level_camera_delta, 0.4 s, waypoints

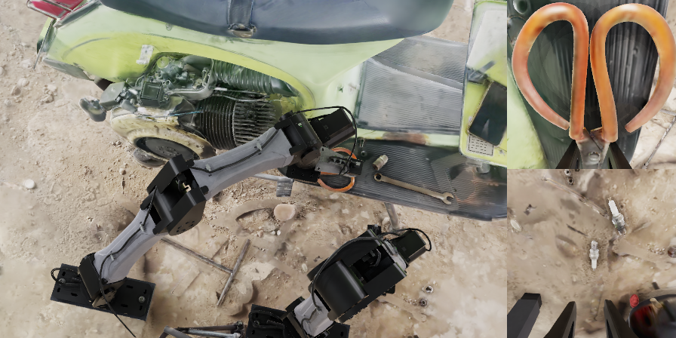R 252 1424 257, 0 100 0, 99 0 -12, 28. L 120 1274 490, 15 97 19, -22 22 -95, 26. Camera 1559, 0 94 35, 100 0 0

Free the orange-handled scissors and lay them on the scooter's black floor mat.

R500500500500500500499 L510498506503499495474
